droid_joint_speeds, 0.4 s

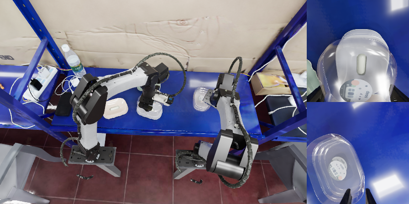R joints -14 67 42 -37 2 15, 269 -320 94, 44 -14 -89, -46 -88 -10, 22. L joints -45 108 85 -64 1 60, 253 -10 81, 2 -5 -100, -96 27 -3, 88. Camera -164 -28 848, 48 0 -88, 4 -100 2

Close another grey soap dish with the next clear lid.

[-0.01, 0.00, 0.00, 0.00, -0.01, -0.01, 0.75, 0.00, 0.00, 0.00, 0.00, 0.01, 0.01, 0.18]
